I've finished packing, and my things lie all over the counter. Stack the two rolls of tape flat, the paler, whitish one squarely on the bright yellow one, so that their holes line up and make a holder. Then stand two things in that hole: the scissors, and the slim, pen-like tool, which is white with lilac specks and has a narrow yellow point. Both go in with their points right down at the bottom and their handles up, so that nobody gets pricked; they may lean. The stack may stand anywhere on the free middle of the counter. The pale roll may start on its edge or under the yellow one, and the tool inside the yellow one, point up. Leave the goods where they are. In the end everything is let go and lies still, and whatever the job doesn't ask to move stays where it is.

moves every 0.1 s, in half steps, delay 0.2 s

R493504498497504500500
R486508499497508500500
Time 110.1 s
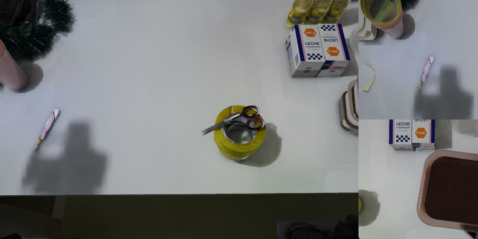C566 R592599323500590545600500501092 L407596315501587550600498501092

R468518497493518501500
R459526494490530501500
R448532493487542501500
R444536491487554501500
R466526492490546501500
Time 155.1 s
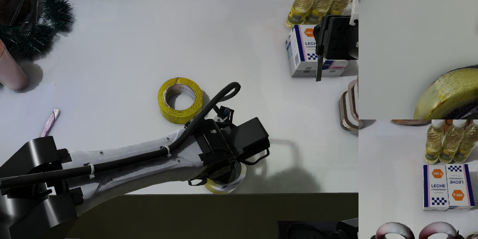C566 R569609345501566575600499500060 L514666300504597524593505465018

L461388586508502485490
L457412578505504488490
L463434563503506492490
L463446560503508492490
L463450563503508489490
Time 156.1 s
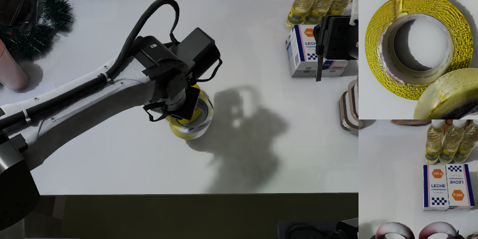C566 R569609345501566575600499500060 L494651328504597525595504468018

L494464532506506489490
L498466528505506490490
L500468527503504489490
L498472528503504489490
L496478525503502492490
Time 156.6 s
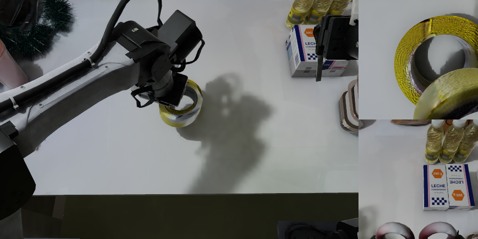C566 R569609345501566575600499500060 L489649334506597526594504466018

L499480523502502493490
L500482521502504493490
L499484523502504493490
L498490518500502494490
L502490514500502494490
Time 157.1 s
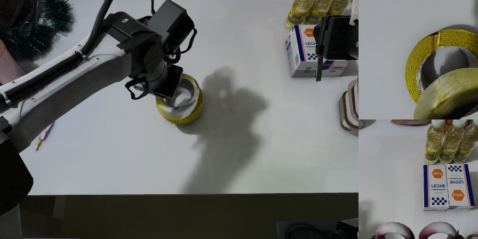C566 R569609345501566575600499500060 L487647338507596527594502466018

L508490512500502494490
L509490508500502494490
L509490508500502494490
L508490506500502494490
L505492506
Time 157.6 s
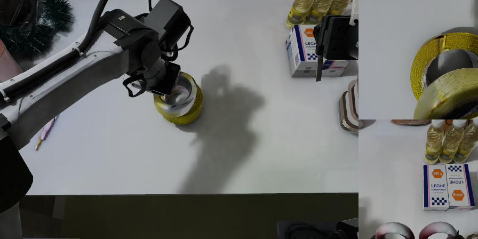C566 R569609345501566575600499500060 L487647339508596527594502465018

L503496503
hold
hold
hold
L503506516
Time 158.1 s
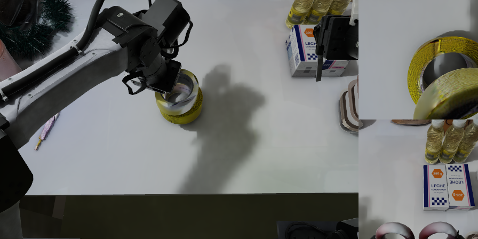C566 R569609345501566575600499500060 L487646340510596527594500465018

L507512529
L503514524
L501520516
L502518511
L506518513
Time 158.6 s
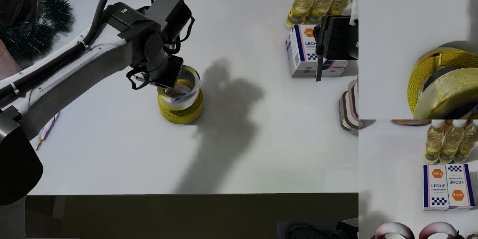C566 R569609345501566575600499500060 L488648343510596527594500465018

L504514513
L502514509
L503512506
L503516503
L499524499
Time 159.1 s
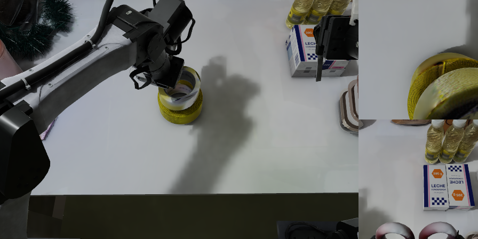C566 R569609345501566575600499500060 L489651346510596527594500465018

L496526496
L492526491
L489526488496500504490
L491526487496500504490
L491524487494500505490
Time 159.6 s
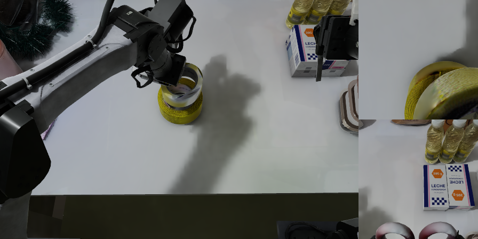C566 R569609345501566575600499500060 L490651347512595529593499465018

L491522487496500504490
L491516490
L495510494
hold
L500496500
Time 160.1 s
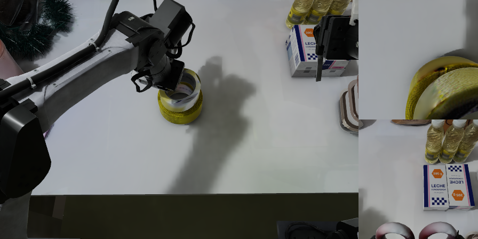C566 R569609345501566575600499500060 L489655346510596527593500464018

L500494500
L500496500
L500494500
L500494500
L500494500
L500494500
L500496500
L500494500
L500494500
L500494500
L500494500
L500494500
L500494500
L500494500
L500496500
L500496500
L500496500500500500540
L501496501500500500540
L501496501500500500532
L501502501499498501506
L501506501
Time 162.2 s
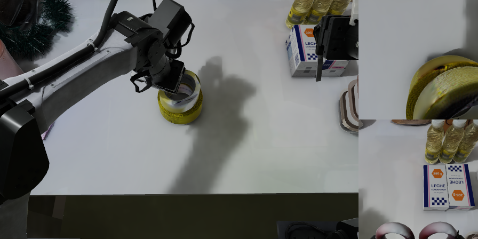C566 R569609345501566575600499500060 L489654346510596527593500464058

L501504501
L501504501
L501506501
L501510499
L501510499
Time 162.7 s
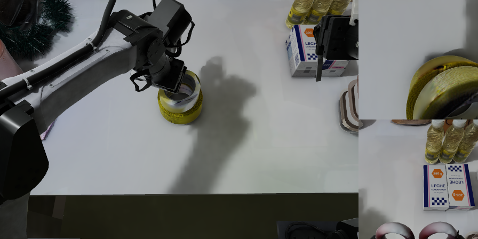C566 R569609345501566575600499500060 L489653346511596527593500464061

L501512499
L501512499
L500512500
L500512500
L499510499
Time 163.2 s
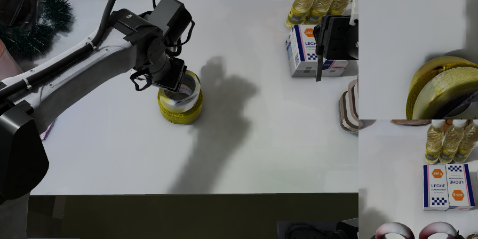C566 R569609345501566575600499500060 L489653346511596527594500465061

L500504497
L500502500
L499502499
L499480499
L499458499
L490422501
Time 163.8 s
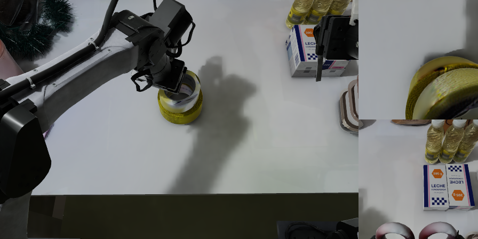C566 R569609345501566575600499500060 L489654346510596526594500465061

L480400502
L454428493502502496500
L431454492503502495500
L410474481500502497500
L436478482
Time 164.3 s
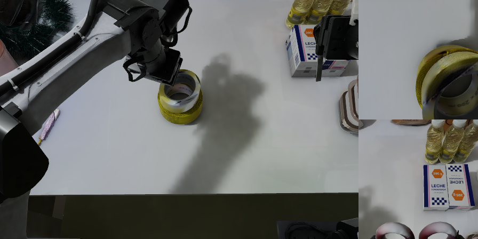C566 R569609345501566575600499500060 L485644344507597524594501466061

L440486478500506497495
L436496474500506497495
L419500470497504497500
L439490480
L440490478500506497500
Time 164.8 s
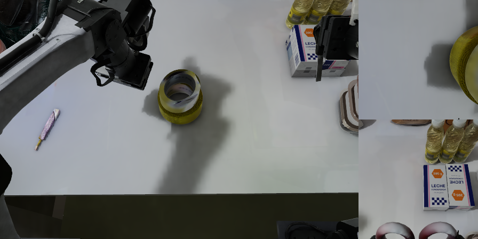C566 R569609345501566575600499500060 L470645341506598521595501468057

L436496474500508497500
L419500470500506497500
L440494478503506497500
L442494477502508496495
L439500474500508497495
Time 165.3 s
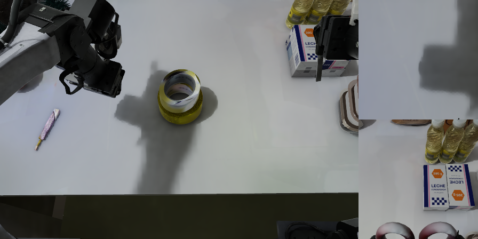C566 R569609345501566575600499500060 L455647337505598518595500469057

L421504469499506499500
L445498477501506499500
L445498477501508499500
L439502474500508497500
L421506469500506497500
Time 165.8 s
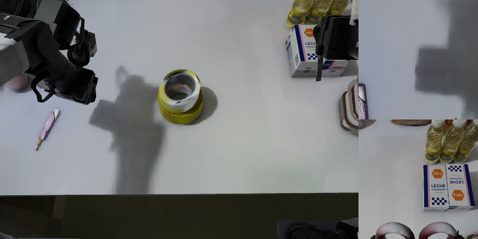C566 R569609345501566575600499500060 L442650334504599515595500469052

L445500477503508497500
L449500476503510497494
L450502477502510496495
L445504474500508497500
L453502478501508499500
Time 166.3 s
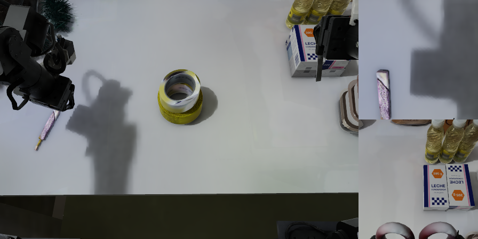C566 R569609345501566575600499500060 L429652330504599512595500469048

L470498481503508497500
L475496484503508497500
L478496485504506496500
L480496483504506496500
L482496483504504496500
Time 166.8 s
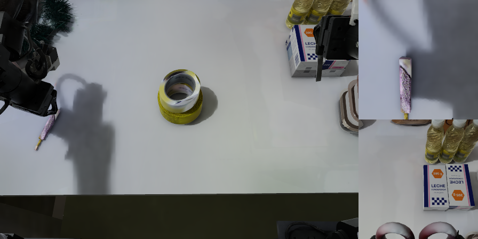C566 R569609345501566575600499500060 L420654328504599509595499468047

L485494486506504497500
L486496488504504499500
L485496486504504499500
L488496487503504497500
L492496488503504497500
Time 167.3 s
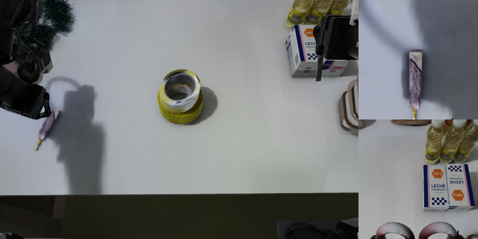C566 R569609345501566575600499500060 L416655326504600509595499468047

L499494490506504497500
L502494490504504496500
L502494490504504496500
L500492492504504496500
L502492493
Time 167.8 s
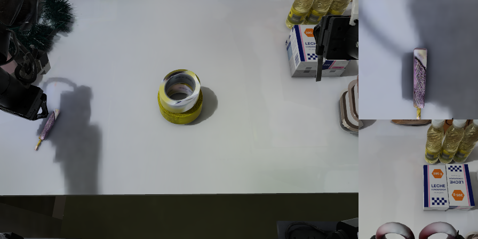C566 R569609345501566575600499500060 L415655326504600509595499467047

L502496496
hold
hold
hold
hold
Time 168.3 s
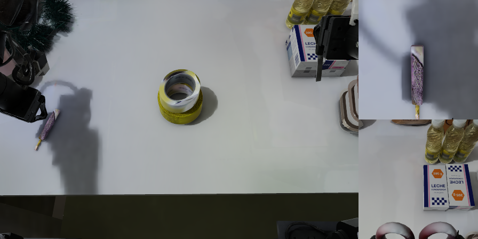C566 R569609345501566575600499500060 L415654325506599511594498466047

hold
L500506503494498503500
L501512507488498505500
L504524513477498510500
L504534523469498514500
L504542531464498519500
L504544534462500521500
L501546534463500522500
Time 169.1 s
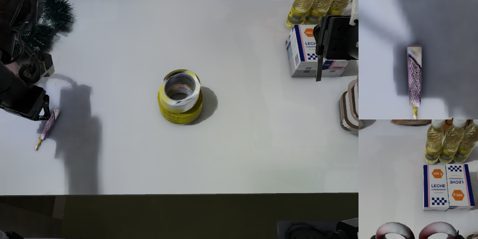C566 R569609345501566575600499500060 L416658326505600498594495466047

L501546531466498522500
L499532525478498517500
L499530520486498515500
L498526515489500512500
L501528513489500512500
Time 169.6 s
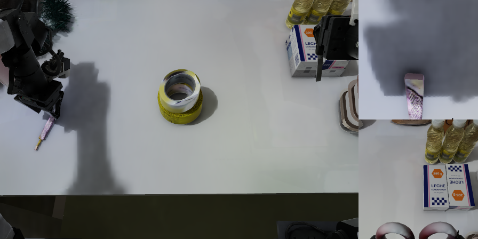C566 R569609345501566575600499500060 L416666330497597475594495467047

L502532509491502511500
L501528507494502508500
L501526507497502508500
L501524507497500508500
L500528503495500507500
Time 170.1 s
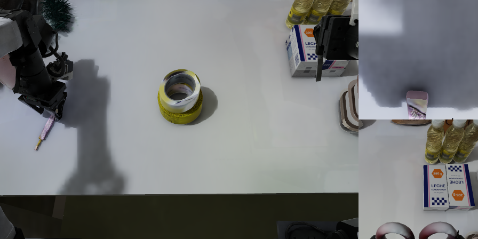C566 R569609345501566575600499500060 L416669331495596472594495467047

L500534500495502507500
L500532500494502508500
L500528492491502508500
L500524492490502507500
L500522492491502508500
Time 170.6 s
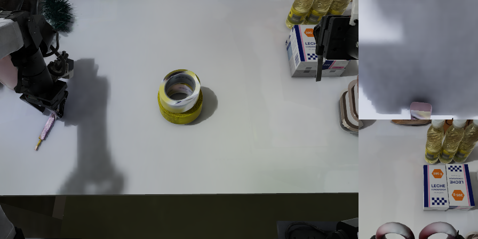C566 R569609345501566575600499500060 L416670332495596474595496468047

L500522494493502507500
L500522494493502507500
L502518496494500505500
L500510497
L500506500
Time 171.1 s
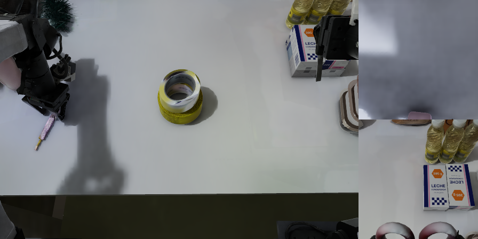C566 R569609345501566575600499500060 L416672332493596472594497467047

L500506500
L500506500
L500506500
L500506500
L500506500499500499460
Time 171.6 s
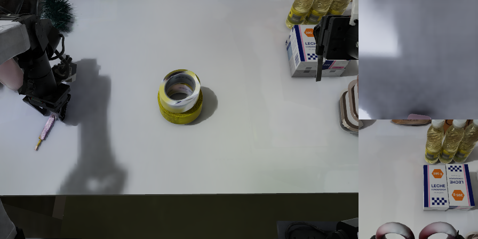C566 R569609345501566575600499500060 L416673331491595471594499467047

L500506500499500499460
L500504500499500499475
L501504499499500499485
L500504500499500499485
L500504500499500499485
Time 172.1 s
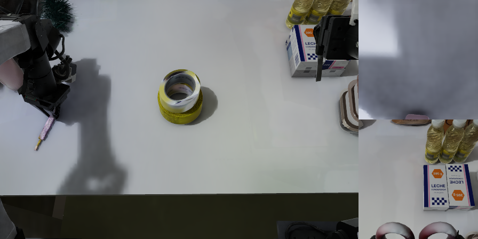C566 R569609345501566575600499500060 L416673331491595471594499467015

L500504500
L501504501
L501506501
L501504501
L501504501
L501504501
L501504501
L501506501
L501484501
L501462501
L514424501507502496490
L528390510519502494490
L559380515536504489490
L585374520555504483490
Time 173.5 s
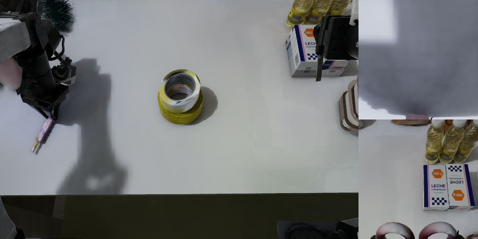C566 R569609345501566575600499500060 L417670329491593466594497467015

L597390512556504479490
L594412491545502478490
L574436487534500481490
L570440485532500482490
L574434487536500481490
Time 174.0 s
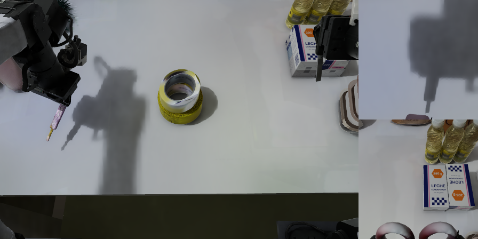C566 R569609345501566575600499500060 L432654331496600493592501462015

L569432487534500481490
L570428485535500479490
L572430487535500479490
L565436485531500480490
L566434484534502481490
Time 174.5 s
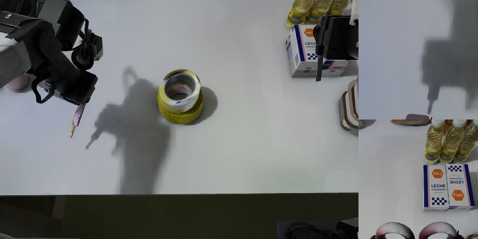C566 R569609345501566575600499500060 L446647331505599514591501460015

L567432485535500479490
L560434483532502482490
L559432485532500482490
L557432486535500482490
L552436486533498483490
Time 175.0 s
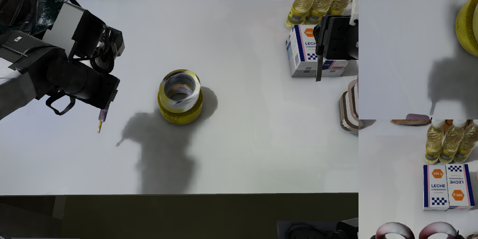C566 R569609345501566575600499500060 L462639330517593533590499456015

L552434486533498483490
L553432487536498484490
L546436488533498483490
L539436487532498485490
L532438490531496486490
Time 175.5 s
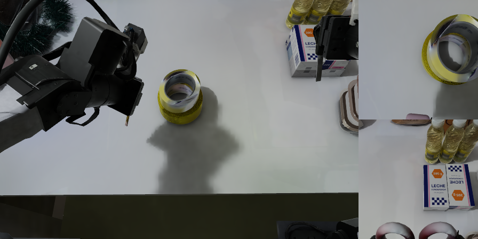C566 R569609345501566575600499500060 L477632329528582550588499453015

L530440489528498486490
L522444491525496489490
L509450492519496491490
L503452492517496492490
L502454493516498491490
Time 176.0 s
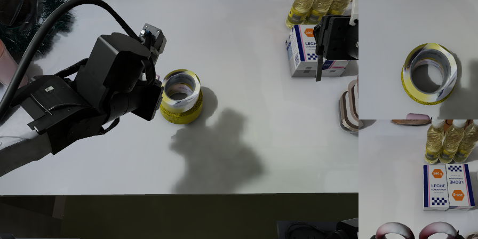C566 R569609345501566575600499500060 L487626328534572561588500452015

L505454493518498490490
L503454492516498491490
L502454490516500491490
L502454490516500491490
L502454490513500491490
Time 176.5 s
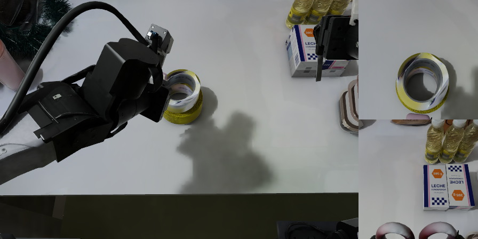C566 R569609345501566575600499500060 L490624328535567565588501452015

L498456491512498492490
L492458494512498492490
L490458495510498493490
L489460494510498493490
L491462492507500493490
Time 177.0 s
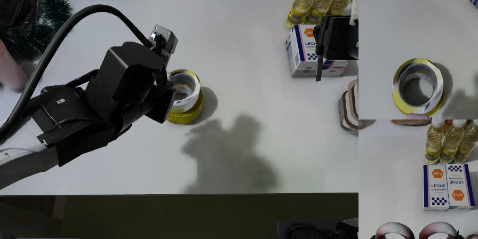C566 R569609345501566575600499500060 L492623328536565567588501452015

L491462492507500493490
L492466494507500493490
L493480495
L497496497
hold
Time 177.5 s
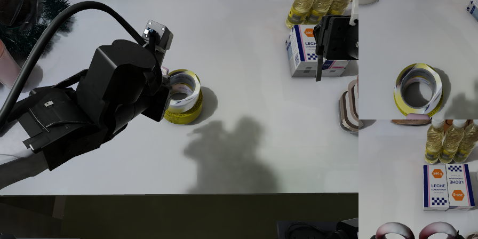C566 R569609345501566575600499500060 L491619327538561570588500452015

hold
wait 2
L506502513504494499490
L513504526510490496490
L521510548519480494490
L528528564520474495490
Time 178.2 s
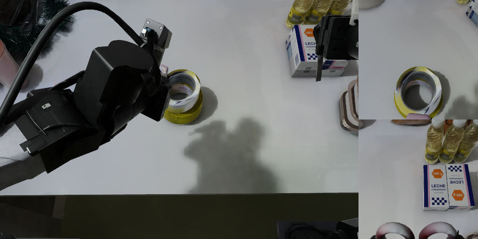C566 R569609345501566575600499500060 L492617328539558572588499453015

L525548567517470498490
L519554563517470498490
L507560547511476501490
L500570533504482504490
L496572520498488507490
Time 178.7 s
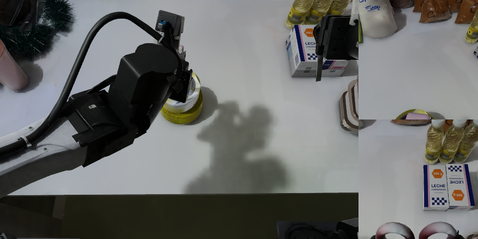C566 R569609345501566575600499500060 L499618340532540586594499465015

L499572514497494505490
L499570511497496505490
L498572510494498505490
L498574510494498505490
L498574510494498505490
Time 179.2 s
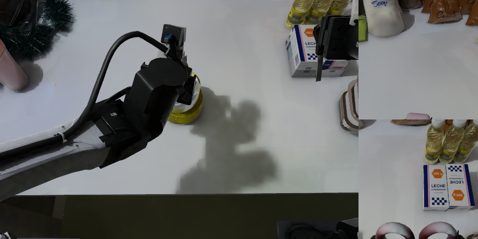C566 R569609345501566575600499500060 L499627343527537589596500471015

L500574508494498505490
L498574507494498505490
L497558505494498505490
L497554508494498505490
L498548510
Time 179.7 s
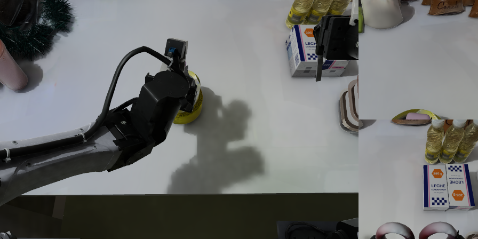C566 R569609345501566575600499500060 L500637344527537589596500471015

L500552508496498504490
L497548505494500505490
L495544507494500505490
L498540507
L501544507
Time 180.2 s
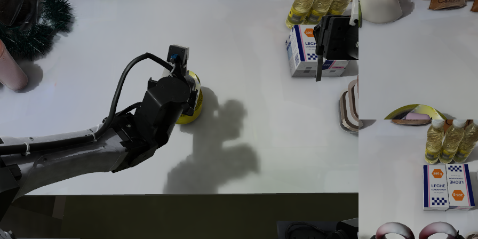C566 R569609345501566575600499500060 L501641344527537589596500471015

L501548507496500504490
L500546508496500504490
L498540507494500505490
L497534505494500505490
L496528504496500504490
